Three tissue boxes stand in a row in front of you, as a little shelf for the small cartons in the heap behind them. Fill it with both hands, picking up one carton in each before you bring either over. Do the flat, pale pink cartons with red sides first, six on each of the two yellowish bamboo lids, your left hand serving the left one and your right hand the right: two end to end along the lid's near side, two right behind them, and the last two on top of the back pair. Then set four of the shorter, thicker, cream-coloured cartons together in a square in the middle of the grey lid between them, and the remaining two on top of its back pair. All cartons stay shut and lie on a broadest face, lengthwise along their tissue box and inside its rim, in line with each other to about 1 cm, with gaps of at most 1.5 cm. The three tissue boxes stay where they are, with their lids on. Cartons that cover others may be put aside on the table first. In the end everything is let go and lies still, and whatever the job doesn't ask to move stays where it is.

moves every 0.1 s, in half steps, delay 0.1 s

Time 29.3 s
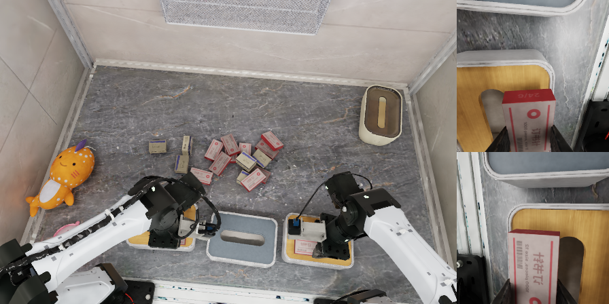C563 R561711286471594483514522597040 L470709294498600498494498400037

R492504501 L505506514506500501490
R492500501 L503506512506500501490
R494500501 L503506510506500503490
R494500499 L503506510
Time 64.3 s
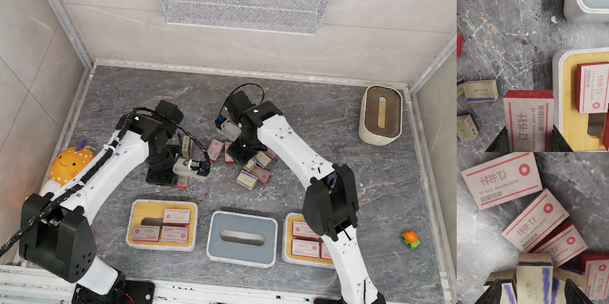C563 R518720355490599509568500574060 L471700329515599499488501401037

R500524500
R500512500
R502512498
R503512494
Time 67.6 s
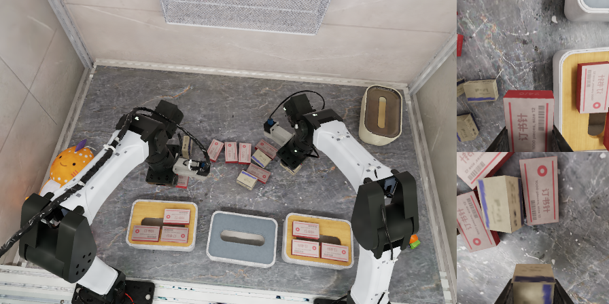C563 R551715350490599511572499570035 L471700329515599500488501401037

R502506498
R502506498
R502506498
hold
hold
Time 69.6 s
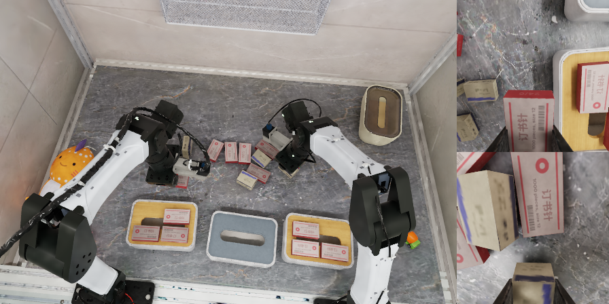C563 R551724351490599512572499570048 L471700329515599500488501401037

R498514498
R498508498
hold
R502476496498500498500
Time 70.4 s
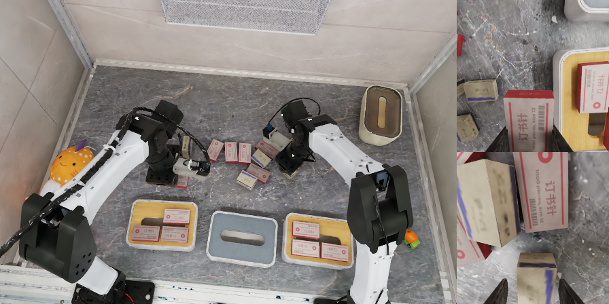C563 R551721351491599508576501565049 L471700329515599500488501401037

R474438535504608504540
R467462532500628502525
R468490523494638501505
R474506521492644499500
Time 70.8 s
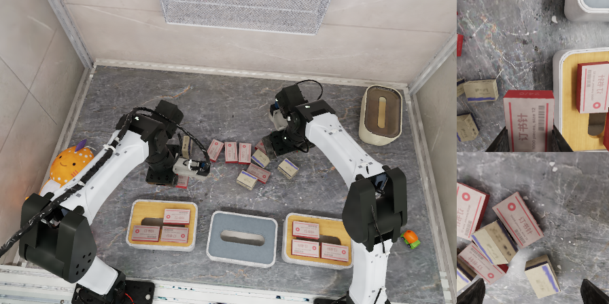C563 R545713358494599515598503517093 L471700329515599500488501401037

R478506522494648497500
R476494537502634498500
R474488543508618499500
R488488523506580497500
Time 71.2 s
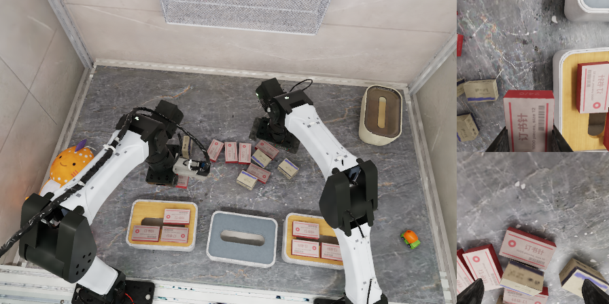C563 R538714366501599516589506455093 L471700329515599500488501401037

R504490502502548496500
R514494484497526492500
R513492489499514492500
R509490493499508492500
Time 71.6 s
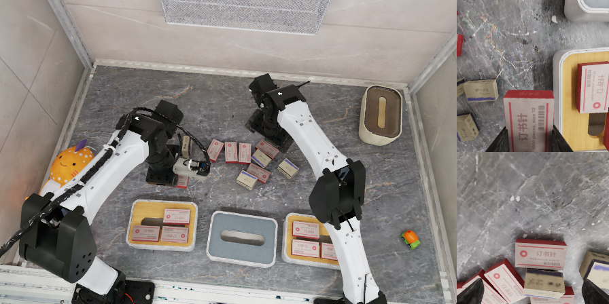C563 R538715367503599515579506439093 L471700329515599500488501401037

R508490495501506494500
R504490498501502494500
R502496500
R500496500
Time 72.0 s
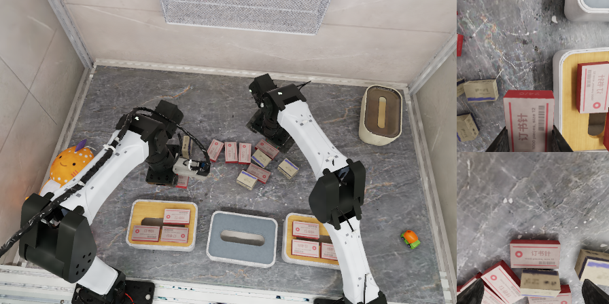C563 R539714366507599514578504437093 L471700329515599500488501401037

R498496502
hold
hold
hold
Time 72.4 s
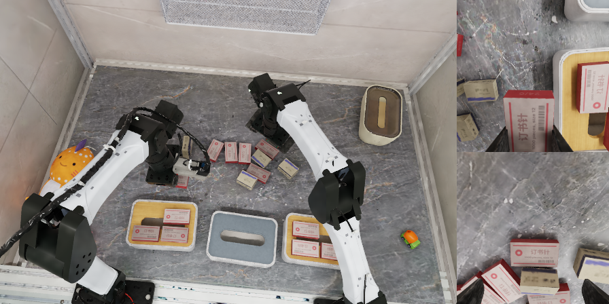C563 R539713366507599515578504437093 L471700329515599500488501401037

R500506500
R500506500
R500504500
hold
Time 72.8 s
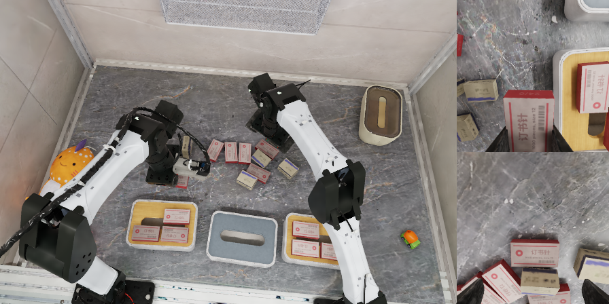C563 R539713366507599515578504437093 L471700329515599500488501401037

hold
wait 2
R498510502498500500500
R497520506496500498500
R497538506494500499500
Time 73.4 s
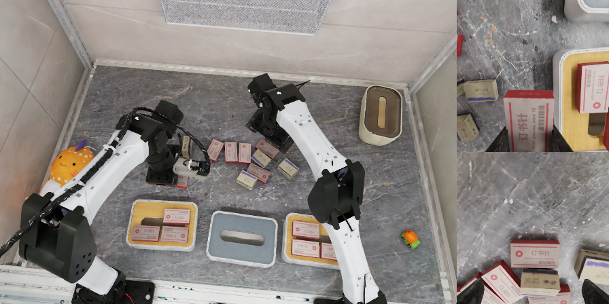C563 R538714367507599515578504437093 L471700329515599500488501401037

R500554502492500497500
R504556498492500497500
R504556500494500499500
R506552499
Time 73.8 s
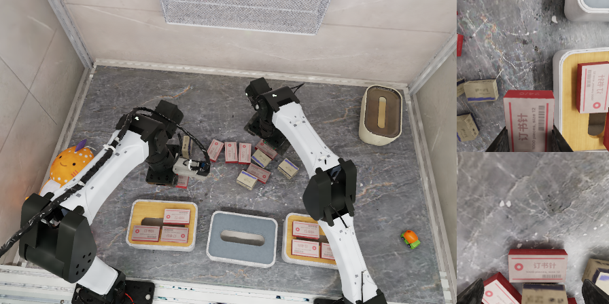C563 R538722367509599511578500437093 L471700329515599500488501401037

R506546499
R504530502
R503512510
R501496512506500503500
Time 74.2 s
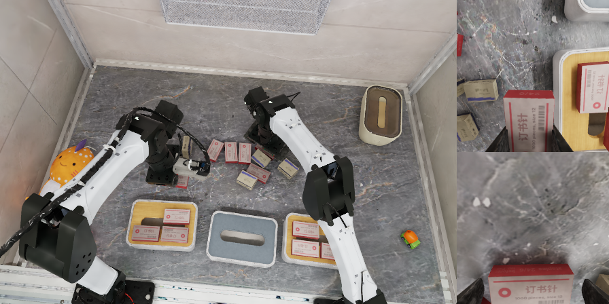C563 R539729366510599508578497437093 L471700329515599500488501401037

R503494510
R504494504
R504492504
R506492501
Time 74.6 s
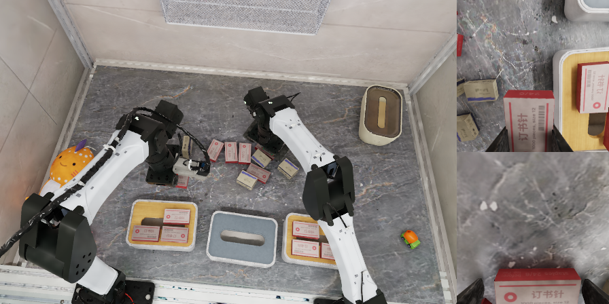C563 R538729367510599510578499437093 L471700329515599500488501401037

R506492501
R506492501500500502488
R506492501500500502488
R504492500500500502494
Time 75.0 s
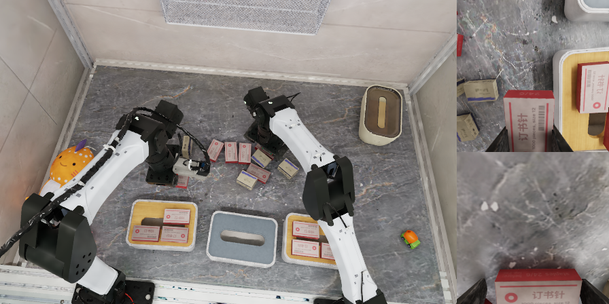C563 R538729367509599510578499437082 L471700329515599500488501401037

R502492500
R502492500
R502492500
R502492500500500502470
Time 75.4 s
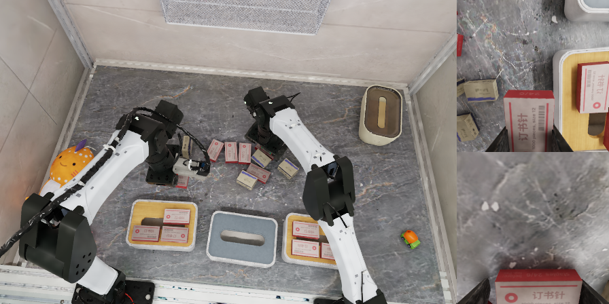C563 R538729367509599510578499438082 L471700329515599500488501401037

R502492500500500500470
R502492500500500500484
R502492500500500500485
R502492500500500500485
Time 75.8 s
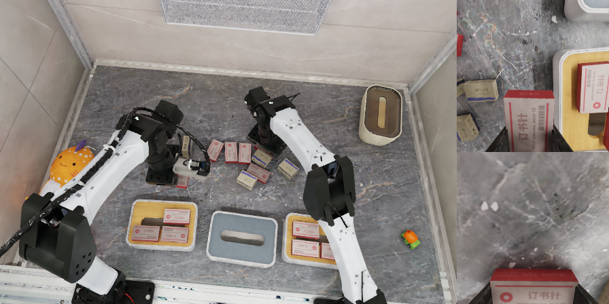C563 R538729367509599510578499438067 L471700329515599500488501401037

R502474498
R502456498
R500424502506500501490
R497398506513498505490
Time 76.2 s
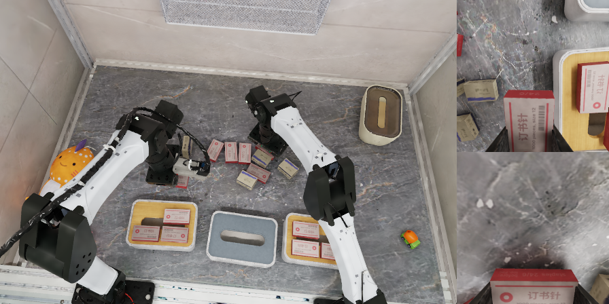C563 R539725366509599509578498438067 L471700329515599500488501401037

R505384487510486503490
R513374468510474503490
R529400435506464501490
R540436405502458500490
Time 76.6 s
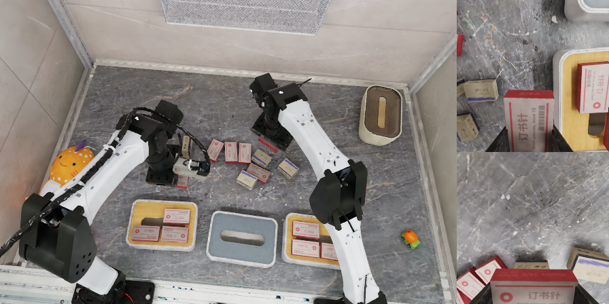C563 R542707361507599513584501445067 L471700329515599500488501401037

R550470382498452498490
R550488380502446500490
R548494382504444504490
R546492385509444505490
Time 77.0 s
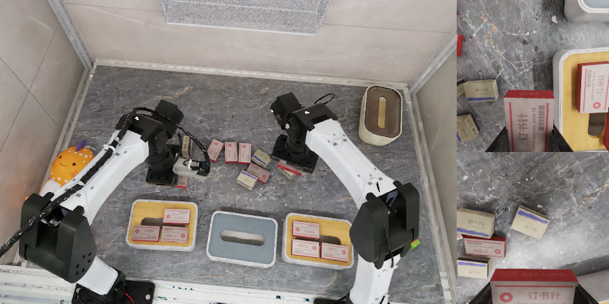C563 R554703334508599507594495466067 L471700329515599500488501401037

R537488412511452507490
R529488429511460507490
R509494471509474505490
R498504496506484503490
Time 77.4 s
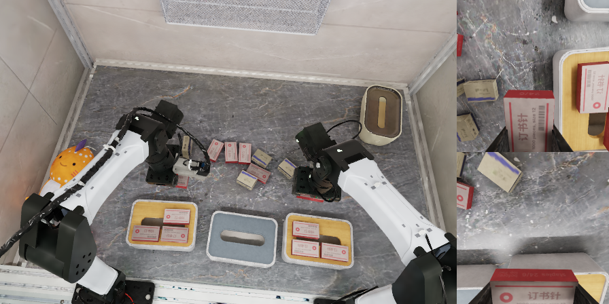C563 R561699318503599512599498485067 L471700329515599500488501401037

R489510513504490504490
R489514513502494504490
R489512513
R489510513
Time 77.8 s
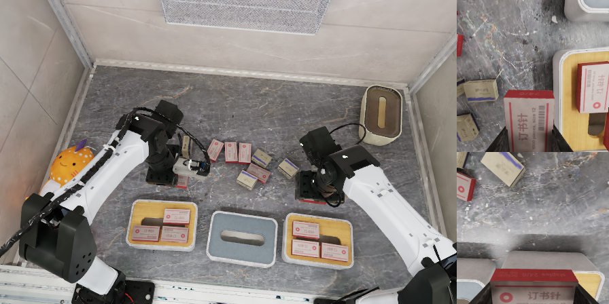C563 R561699318502599513599499489067 L471700329515599500488501401037

R493510511
R495510507
R496510502
R498508500
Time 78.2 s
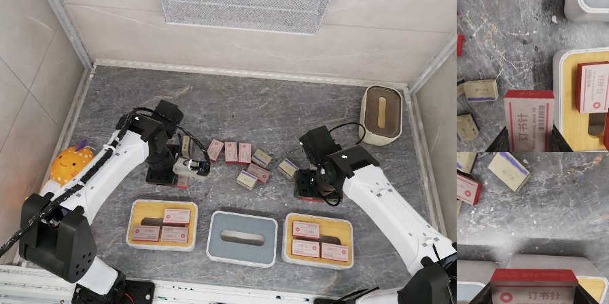C563 R560700320501599514599501490067 L471700329515599500488501401037

R500504500
hold
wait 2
R512500485 L484498484502500498490
R523498471 L468496467
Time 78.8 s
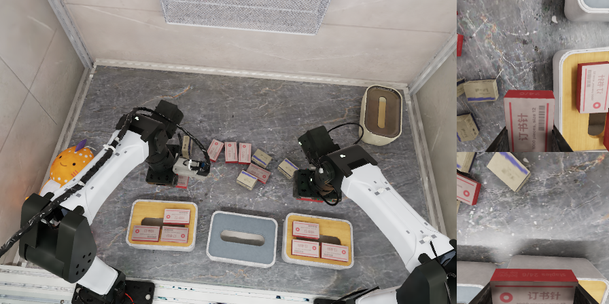C563 R560701320501599513599500490067 L471700329515599500489501401037

R544496445500504500490 L443498440502496498490
R561484429504504502490 L427496421
R570482416506504501490 L427512419500496498490
R571490412506502501490 L434528425498498498490
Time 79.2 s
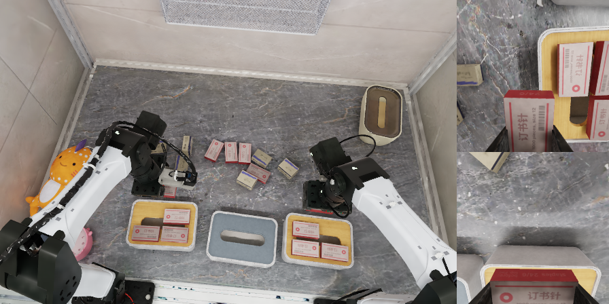C563 R569702309502599513599500486067 L460699319515599503493504400037

R558510423 L454544441
R544526437500500500490 L469552457496502498490
R526534461 L486548477
R514536478 L495544490
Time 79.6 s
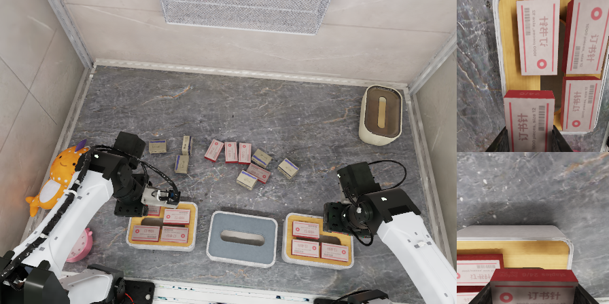C563 R578706297503599511599499484067 L453706310514599499494500400037

R506530495506496501490 L502534496
R501524506508496501490 L504528498
R497516510508498501490 L505522493
R493512511508500501490 L507516491
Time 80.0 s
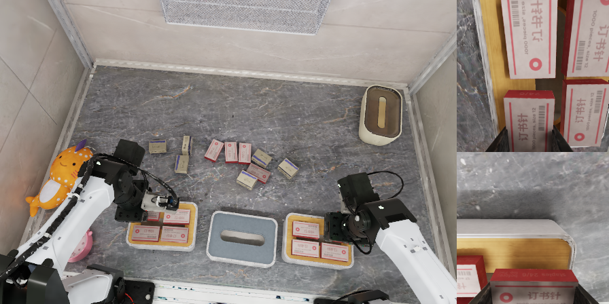C563 R579712296503599510599499485067 L452711310514599500494501400037

R491508507508500501490 L507512489
R488508503 L505508491
R488504501 L505508491
R490498503 L505506491
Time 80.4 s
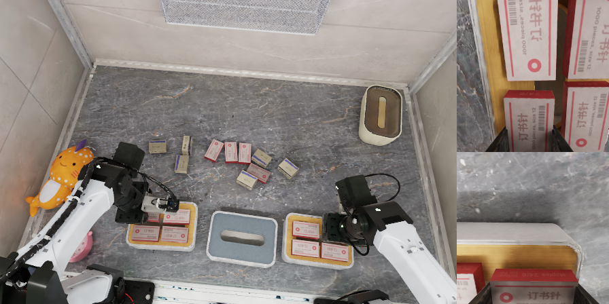C563 R578714296502599512599500486067 L452711310514599502494502400037

R494496505 L505506491
R496494504 L505506489
R498496502 L505506489
R498496502 L505504491
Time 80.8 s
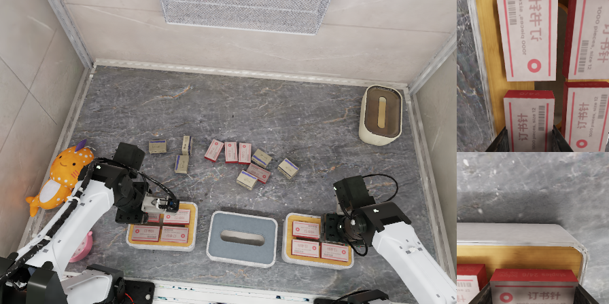C563 R577714296502599512599500486067 L452712309514599501494502400037

R498496502 L506502495498500498514
R500496502 L504502498500500498506
R500496500502500500514
R502498500500500498506
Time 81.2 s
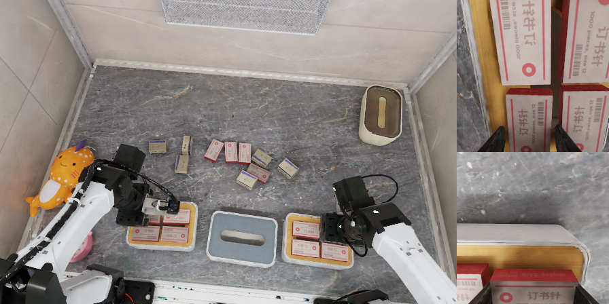C563 R577713296501599514599501485069 L453712308515599501493502400044

hold
hold
hold
hold
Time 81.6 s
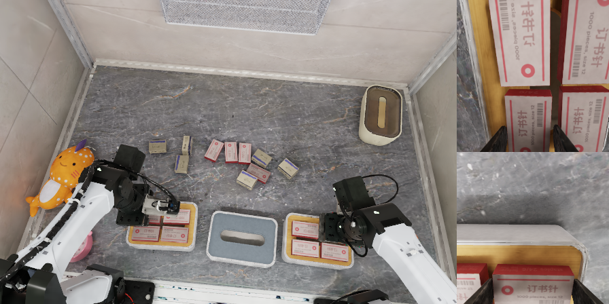C563 R577713296502599514599500485073 L453712308516599501493502400043

R500476498 L498474498
R500452496 L496448498502502498500
R475426533512480501500 L510424523504486500500
R453412567524460503500 L525412548504470502500
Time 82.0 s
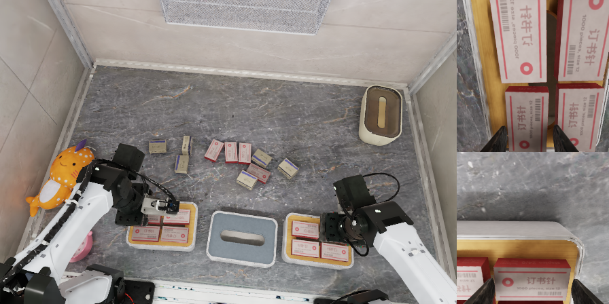C563 R576708297502599514599500486073 L453707309516599503494504400043

R418448597527428505492 L553448579499442506523
R397490613523404506492 L571490599489422511523
R384530619517386506500 L580526614485404514512
R376538624519378510500 L585532634492392515500
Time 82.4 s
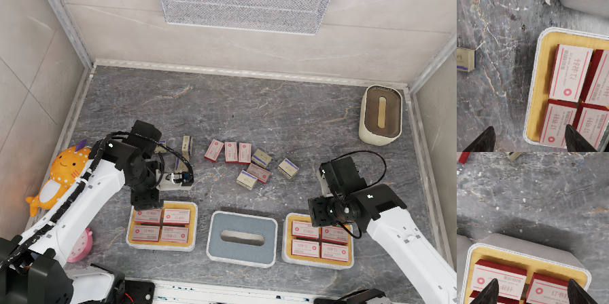C563 R564706311495598521597500525066 L466702322513599502522499402065

R374530638526378515500 L585530638496388517500
R373524646528378519500 L585528636496388519500
R384518635526396519500 L582532630494394517500
R394512616524412520500 L577534625490400517500
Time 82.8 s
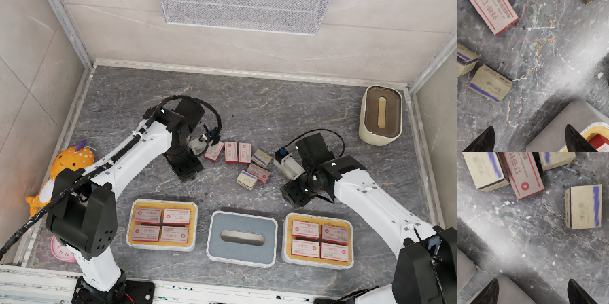C563 R548714331479596519570502571066 L483708344505600503566498425065

R425500570518440516500 L566530612493416513500
R451492535511462513500 L559526598497432510500
R473490511507478511500 L525518550497456510500
R481492506503486510500 L502510518495474513500
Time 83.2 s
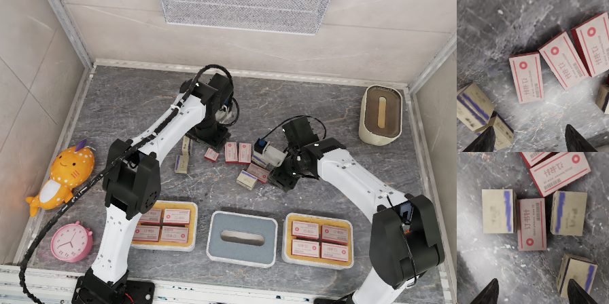C563 R541715339471594519554499584066 L496712363505600504588497453065

R483494506503490508500 L483510492493486513500
R483494508503492508500 L486508497497492512500
R487494507503494508500 L488512501499496510500
R489496507503496506500 L488512503499498510500
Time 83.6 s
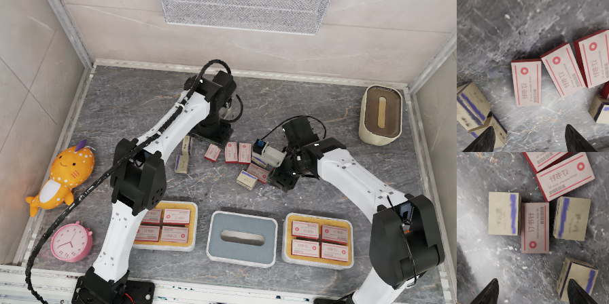C563 R539714339468593519550500586066 L495711362503600501591498459065

R494500505 L492512505501500508500
L494510505
L496504502
hold
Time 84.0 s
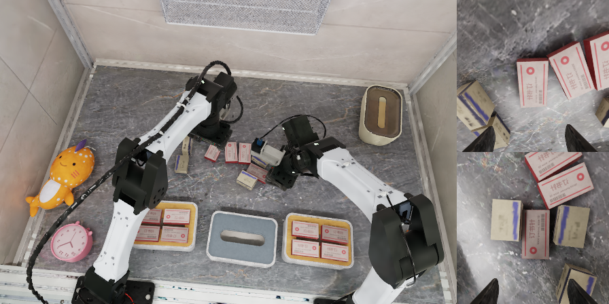C563 R538714340466592519549500587066 L494713362499600501591501459065

hold
hold
hold
R500510502500500500490 L504508504502502500491
R498518504502500500490 L507518507504502500491
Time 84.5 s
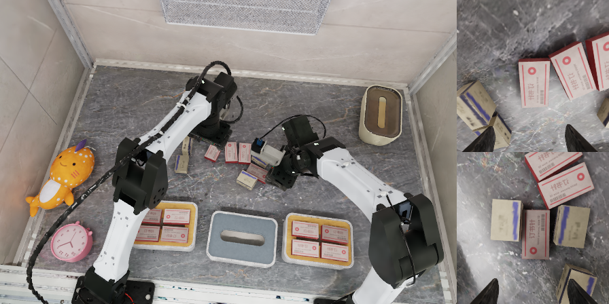C563 R538714340466592519549500587061 L494713362499600501591501459062

R494538505502500500495 L505538506502502500494
R494554503 L502558502
R492566497 L500566500
R489568495 L502562504500500500500
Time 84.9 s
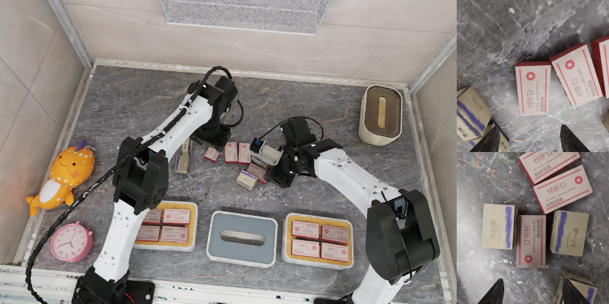C563 R537720342466592520549499587056 L494719361498600500591502458057

R488554497 L505552508
R488542499 L503544508
R494530499 L500534504
R498524496 L500524502
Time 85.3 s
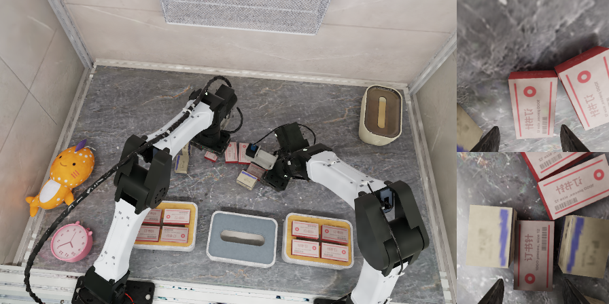C563 R535726343465592520548499588056 L494726362498600500591502458057

R501520492496504496500 L500516504
R503520488494504497500 L500514502
R503516488494504497500 L500512500
R503512490496504496500 L498512498
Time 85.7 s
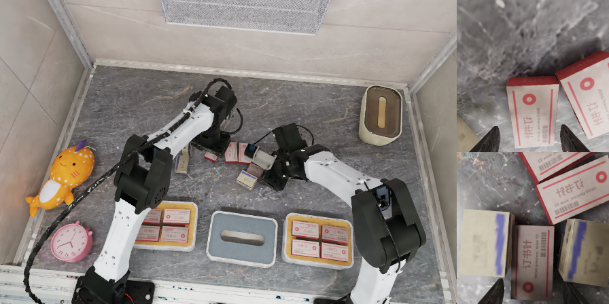C563 R535727343465592520548499588056 L495726362499600502591502459057

R503510490 L498512496
R503510490 L498512496
R505510489 L498508498
R507510491 L500504500
